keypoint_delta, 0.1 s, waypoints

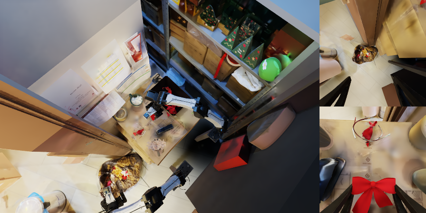R -61 1277 297, -35 85 -39, -72 2 69, 75. L -288 1230 -230, -19 87 46, 92 -1 40, 95. Camera 1351, 0 96 27, 100 0 0

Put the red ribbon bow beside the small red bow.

R501500499495500504502499498 L500500501500500499500500498
